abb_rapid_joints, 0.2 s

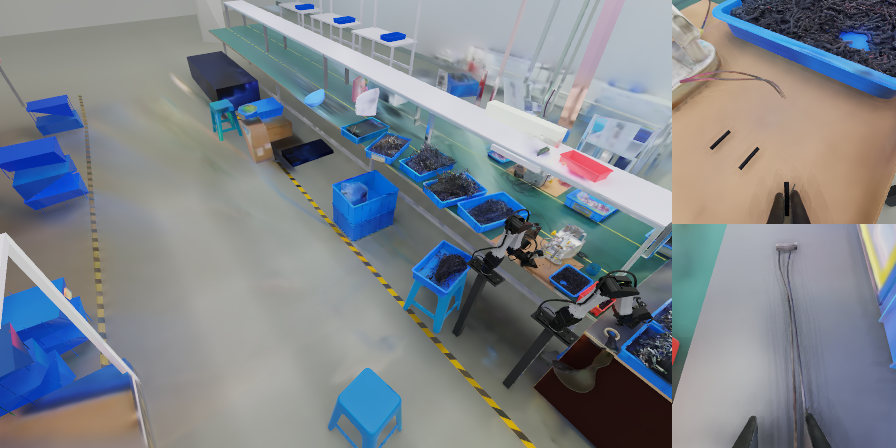R joints -38 106 41 20 -30 -23, 376 -408 18, 79 3 -61, 0 -100 -5, 25. L joints -7 100 17 43 39 31, 299 90 6, 52 -69 -51, -81 -58 -4, 2. Camera -1525 -410 1645, 40 62 -67, 84 -54 0
T_ROB_R: MoveAbsJ [-37.6,106.4,41.1,19.9,-30.1,-23.2], vmax, fine, tool0;
T_ROB_R: g_MoveTo 24.7;
T_ROB_L: MoveAbsJ [-6.8,100.5,16.7,42.9,39.1,31.1], vmax, fine, tool0;
T_ROB_L: g_MoveTo 2.3;

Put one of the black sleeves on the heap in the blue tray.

T_ROB_R: MoveAbsJ [-38.7,95.6,44.3,8.4,-31.0,-23.9], vmax, fine, tool0;
T_ROB_L: MoveAbsJ [-3.5,88.2,16.6,31.1,42.7,34.3], vmax, fine, tool0;
T_ROB_L: g_MoveTo 0.0;
